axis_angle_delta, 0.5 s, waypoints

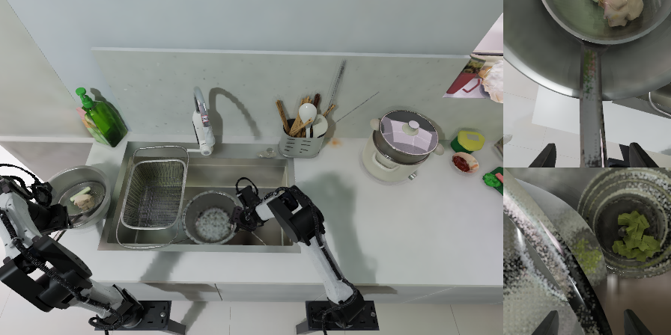R 348 21 72, 8 48 -87, -21 -85 -48, 51. L 214 523 374, 9 0 -100, 30 -95 3, 58. Camera -91 -20 1217, 52 -2 -85, 0 -100 2

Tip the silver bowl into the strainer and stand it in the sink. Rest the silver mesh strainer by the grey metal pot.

right position: 0.0 -1.5 3.5; rotation: -0.57 -0.70 -0.43 1.2; gripper: 7.0
left position: -0.5 0.0 2.5; rotation: 0.15 0.96 0.25 3.2; gripper: 6.0
